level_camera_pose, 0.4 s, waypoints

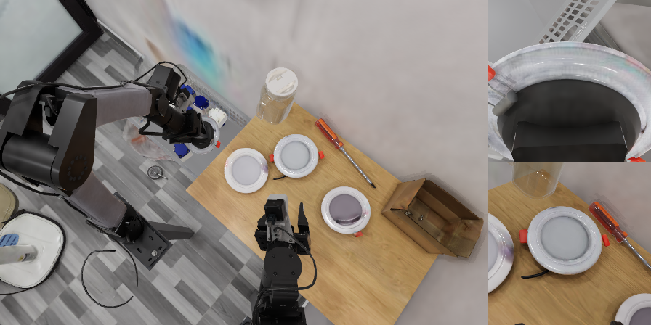R 96 590 60, 23 46 86, 94 -34 -7, 52. L -136 739 282, 43 90 -4, 90 -43 7, 53. Camera 715, 0 96 27, 100 0 0
R524647265523546586594466493052 L466685321543590496590457507053

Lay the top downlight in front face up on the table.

R517643269500535594600494502052 L470665317567574505573433515012
